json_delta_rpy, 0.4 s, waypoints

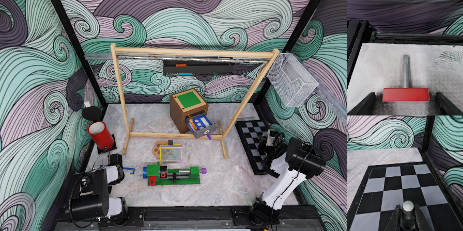R 394 -461 69, 97 -5 -23, -5 -100 0, 16. L 139 458 16, -4 74 -67, 100 5 -1, 82. Camera -128 68 888, 65 0 -76, -1 -100 0

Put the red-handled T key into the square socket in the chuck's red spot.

{"right": {"position": {"x": 0.0, "y": 0.0, "z": -0.7}, "rotation": {"roll": 0.0, "pitch": -0.1, "yaw": 0.0}, "grip": 0.11}, "left": {"position": {"x": 0.9, "y": 2.9, "z": -4.3}, "rotation": {"roll": -0.2, "pitch": -0.8, "yaw": -0.3}}}
